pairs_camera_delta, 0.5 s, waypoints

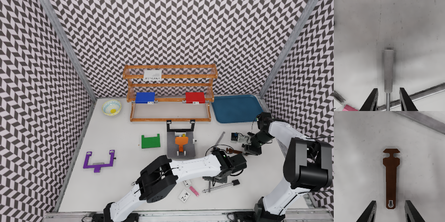R 400 202 899, -22 57 79, 26 -74 62, 42. L 211 306 823, 5 45 89, 98 15 -13, 33. Camera 875, -2 -63 -77

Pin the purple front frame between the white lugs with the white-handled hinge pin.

R: position x=+0 y=+0 z=+0 grip=+1 | L: position x=+0 y=+9 z=+14 rotation rx=+0.4 ry=+0.4 rz=+0.8 grip=-1
